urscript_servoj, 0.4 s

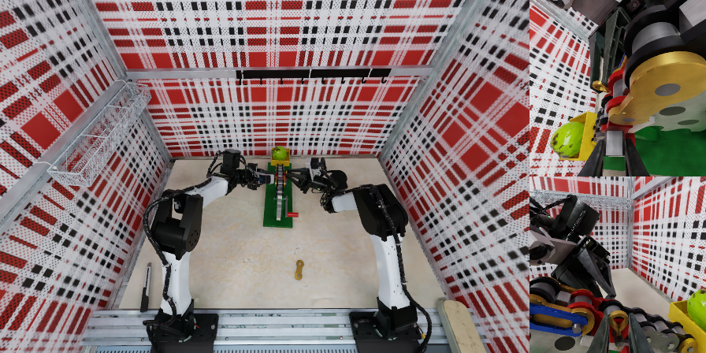R joints 13 138 75 79 -58 15, 490 -44 173, 29 94 16, 96 -29 -1, 16. L joints -15 122 86 3 51 76, 490 33 160, 30 -89 -35, -70 4 -71, 17. Camera -50 52 806, 64 0 -77, -1 -100 -1
servoj([0.2337, 2.4007, 1.3150, 1.3806, -1.0205, 0.2635]) # right
rq_move(212) # right
servoj([-0.2679, 2.1243, 1.4984, 0.0558, 0.8858, 1.3309]) # left
rq_move(207) # left

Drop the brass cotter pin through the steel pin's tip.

servoj([0.2337, 2.4068, 1.3154, 1.3849, -1.0205, 0.2635]) # right
rq_move(171) # right
rq_move(248) # left
